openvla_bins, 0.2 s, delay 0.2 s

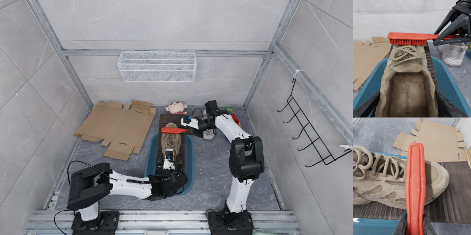R 48 75 887, -80 32 51, 0 -84 54, 19. L -31 192 821, 2 -60 80, 100 3 0, 71. Camera 899, 1 -65 -76

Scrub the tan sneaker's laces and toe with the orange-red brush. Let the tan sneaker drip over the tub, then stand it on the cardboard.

128 128 128 127 128 128 0 128 128 128 128 128 128 82
